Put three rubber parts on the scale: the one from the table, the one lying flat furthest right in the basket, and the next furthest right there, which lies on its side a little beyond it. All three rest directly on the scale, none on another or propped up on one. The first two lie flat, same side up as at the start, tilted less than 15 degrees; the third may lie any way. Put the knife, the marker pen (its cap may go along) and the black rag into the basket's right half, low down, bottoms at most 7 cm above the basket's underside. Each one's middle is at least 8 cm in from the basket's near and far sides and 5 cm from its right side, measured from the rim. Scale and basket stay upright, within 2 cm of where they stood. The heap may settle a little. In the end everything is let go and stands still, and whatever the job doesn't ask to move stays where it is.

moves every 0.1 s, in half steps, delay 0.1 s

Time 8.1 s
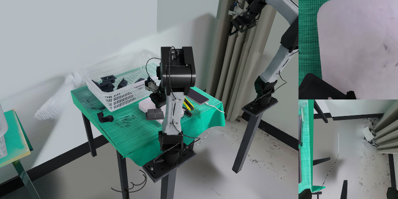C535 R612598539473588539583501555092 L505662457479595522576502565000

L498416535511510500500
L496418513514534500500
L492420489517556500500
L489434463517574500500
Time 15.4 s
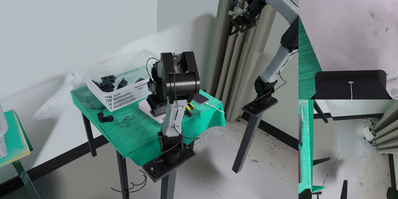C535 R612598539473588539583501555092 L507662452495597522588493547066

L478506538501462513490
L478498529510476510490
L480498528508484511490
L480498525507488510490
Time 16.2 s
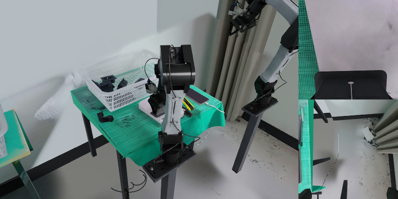C535 R612598539473588539583501555092 L508664454490598514578499562066

L480496522505494511490
L480496522505494511490
L480496522505494511490
L480496522505494511490
L480496522505494511490
L480496522507494510490
L478490527508494511516
L478486529510494510516
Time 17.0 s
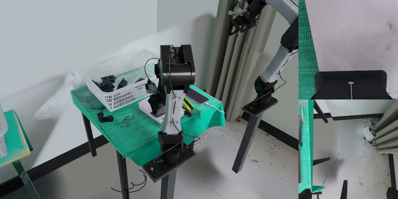C535 R612598539473588539583501555092 L508664454490598514578499562067

L481458532514494512513
L487428532517494509500
L514398528520494506500
L541380525524494502500
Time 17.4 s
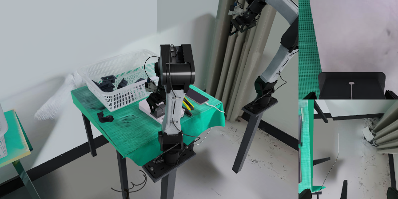C535 R612598539473588539583501555092 L507659455488598515577500563081

L584386530530494499500
L613400536535490496500
L634438537537484492500
L638466536537478492500
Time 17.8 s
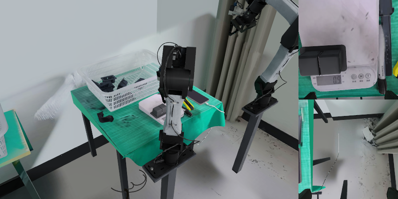C535 R612598539473588539583501555092 L527647457491596525580492559081

L618502533534476492500
L594532531528474495500
L549544519517476497500
L514548506508480503500
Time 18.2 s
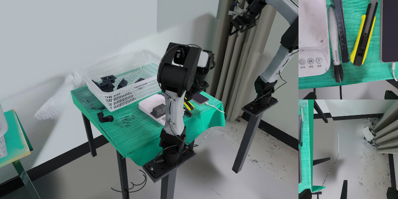C535 R612598539473588539583501555092 L546650461495592538577479560081

L496524507508484503500
L491506508507490504500
L493496510507494504500
L496496510507496504500
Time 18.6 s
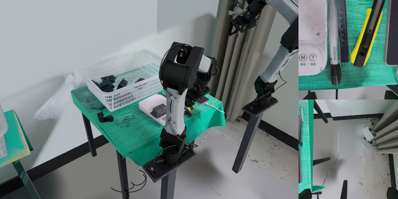C535 R612598539473588539583501555092 L547655460493592538573479564081

L496496510507496504500
L496496510506496503500
L493498507504496504500
L496498504
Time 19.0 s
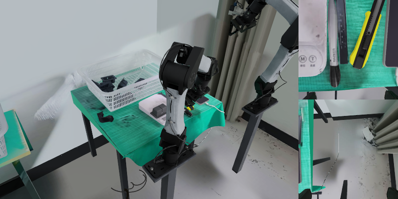C535 R612598539473588539583501555092 L547654461491591540573478565081

L499498504
hold
hold
hold
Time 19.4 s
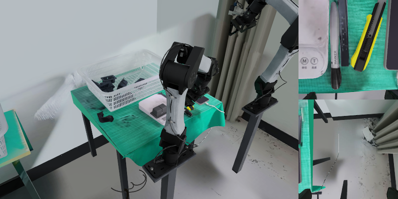C535 R612598539473588539583501555092 L546655461490591540573479566081

hold
L504510499496502501460
L506524494491502503460
L506532492490502504479
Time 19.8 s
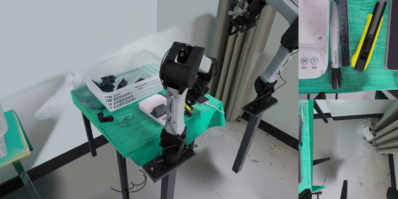C535 R612598539473588539583501555092 L546656461489592538573481566041

L507532490490502504500
L506532489489500505500
L506534486489500505500
L502530490489500505500
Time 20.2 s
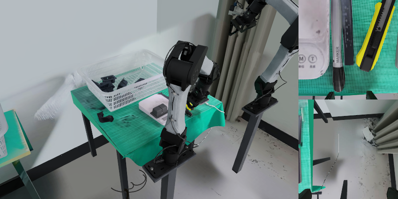C535 R612598539473588539583501555092 L547662460486593533574488566038

L497526491490500504500
L496524493491500506500
L496522493493500504500
L496518493493500504500
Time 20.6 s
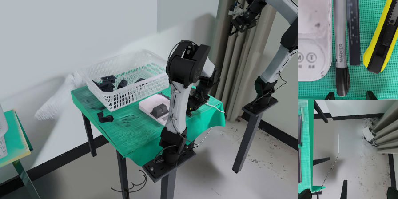C535 R612598539473588539583501555092 L547666458483594529575493566038

L497516494494500503500
L497510494
L499506496
L500502497
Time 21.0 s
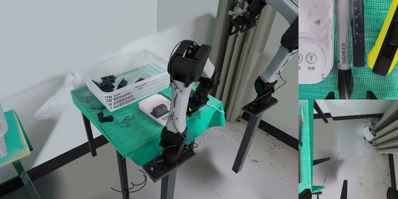C535 R612598539473588539583501555092 L547668458482595527575496566038

L500504497
L500502497
L500502497
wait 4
L497508497496500501500
L496514496494500503500
L496518496493500504500
L497512497
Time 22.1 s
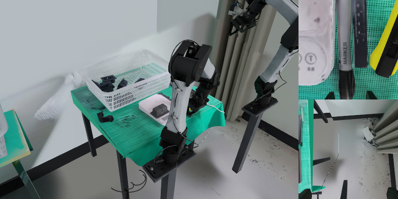C535 R612598539473588539583501555092 L546670457480595524575498567038

L497510497496500501500
L497510497496500501500
L497510497
L499506499
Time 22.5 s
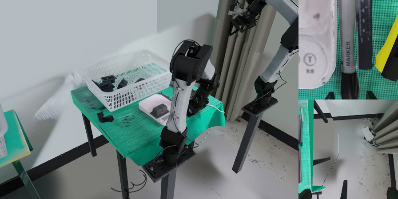C535 R612598539473588539583501555092 L546672457479595522575501567038

hold
hold
hold
L500500500499500499462
L500500500499500499462
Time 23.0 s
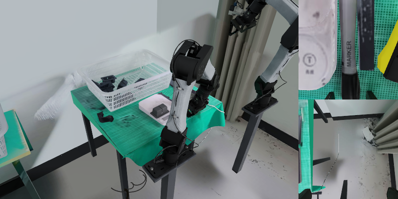C535 R612598539473588539583501555092 L546672457479595522575501567028

L500500500499500499482
L501500499500500500482
L506494503501502499482
L507490507
L510464513504500496490
L512438519509500494490
L512398519510502493490
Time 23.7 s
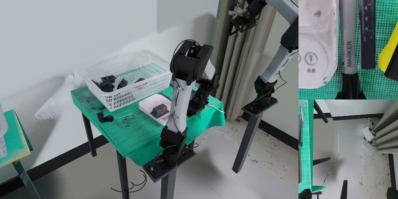C535 R612598539473588539583501555092 L546671456478595520575503566019

L511364517513504493490
L504334527520508492490
L495322535524510493490
L475326558524514496490
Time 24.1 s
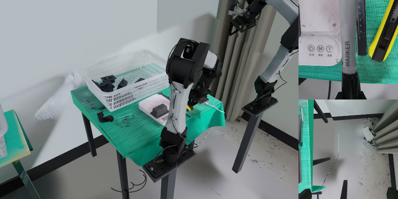C535 R612598539473588539583501555092 L546650456480596522576501564019

L451336578527514499490
L426362602525518500490
L412382613523522503490
L403412624517526506490
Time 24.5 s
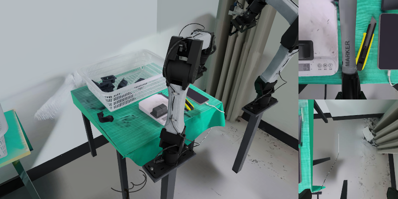C535 R612598539473588539583501555092 L538630469483593533578492563019

L405446629508530509490
L406482633500532508490
L410494637500532506490
L415516639497532506490
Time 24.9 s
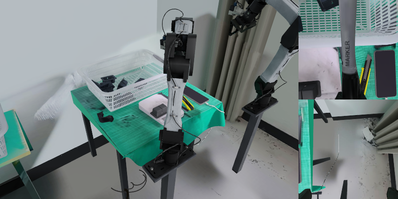C535 R612598539473588539583501555092 L518624494484592536583493556019

L420532636494532503490
L432562625489530503490
L439584615489528503490
L458604594489524503490
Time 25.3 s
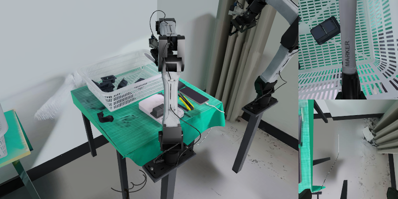C535 R612598539473588539583501555092 L505636516487594531588497547019

L469616577490522501490
L485610551493518501490
L495602535497516500490
L498580521501512501490
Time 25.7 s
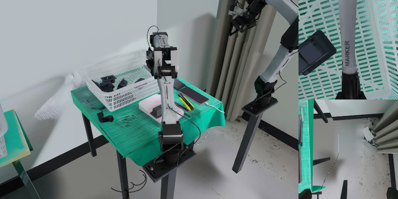C535 R612598539473588539583501555092 L502658527489596527592500539019

L501576504497508500490
L502564493494506500490
L500546494
L500526497
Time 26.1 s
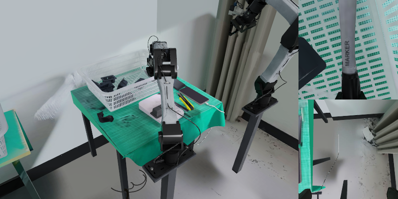C535 R612598539473588539583501555092 L502668527489596527593501537019

L500512500
L500506500
L500506500
L500506500
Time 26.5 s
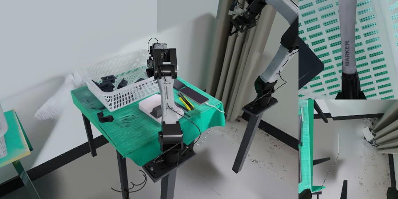C535 R612598539473588539583501555092 L502669527489596526593501537019

hold
hold
hold
hold
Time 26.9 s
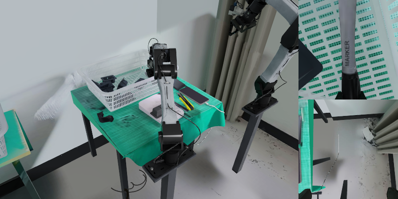C535 R612598539473588539583501555092 L503670527489596527593501536019

hold
hold
hold
L499496501501498499540
L499492504503498500540
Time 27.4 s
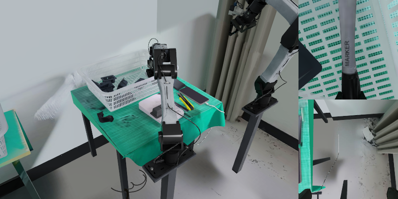C535 R612598539473588539583501555092 L503670527490596527594500535030

L496468507506498500530
L494444508506498500500
L477406503506518500500
L463374505510538502500
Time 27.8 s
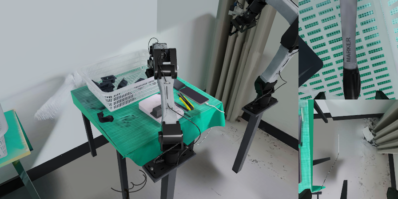C535 R612598539473588539583501555092 L503666526490596525594501534060

L442374495511564500500
L434378486516584499500
L428400478523596497500
L428410475531602495500
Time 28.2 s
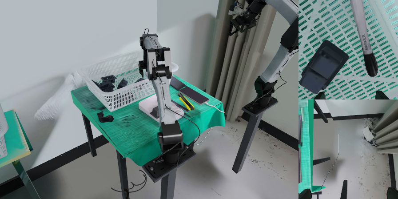C535 R612598539473588539583501555092 L490656523502596526600498503060

L440442475535596496500
L452474482535590496500
L485494493527570496500
L507498504523554497500
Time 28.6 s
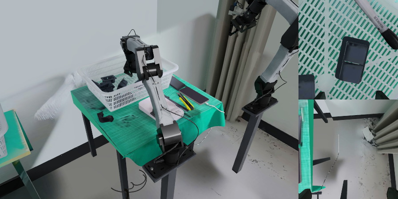C535 R612598539473588539583501555092 L477655518518592534593496464060

L518490510517534497500
L521488505510522496500
L517484506507512496500
L515484504506508497500
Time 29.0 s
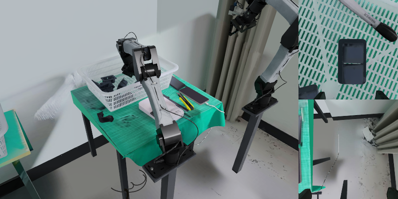C535 R612598539473588539583501555092 L477656520523590537587498451060

L513486504506504497500
L513486504
L510484502
L506482503
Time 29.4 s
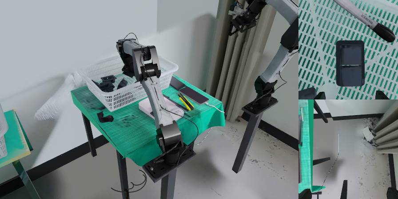C535 R612598539473588539583501555092 L478656520524590537587497450060

L503482503
L501484501
L500484500
L500484500
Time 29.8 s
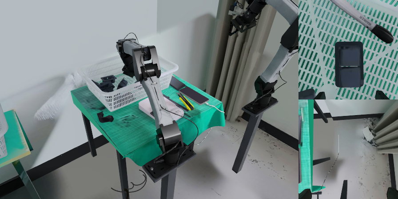C535 R612598539473588539583501555092 L479656520525589537587497450060

L499484501
L499488501
L499496501
hold
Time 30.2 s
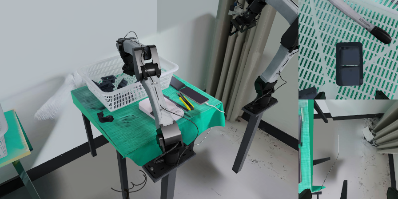C535 R612598539473588539583501555092 L479654520524589539587498450060

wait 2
L504520507
L507540516499502501500
L514556517
L517568517493502498500
